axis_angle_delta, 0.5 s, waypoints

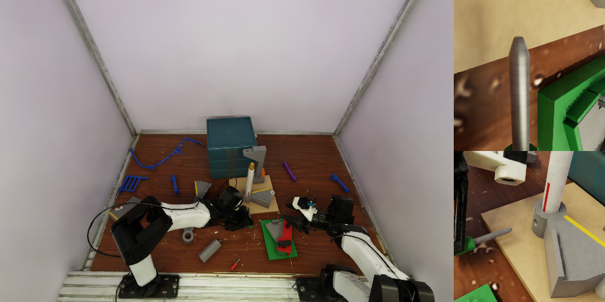R 234 -187 114, 43 83 -36, 90 -44 7, 44. L 215 -49 41, 7 -69 -72, 8 -72 69, 14. Camera -110 35 874, 64 1 -77, 2 -100 0

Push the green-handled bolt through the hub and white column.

right position: -0.1 0.0 -0.1; rotation: 0.35 0.93 0.13 0.6
left position: 1.8 -0.4 -0.2; rotation: -0.88 -0.34 0.33 1.7; gripper: 0.0
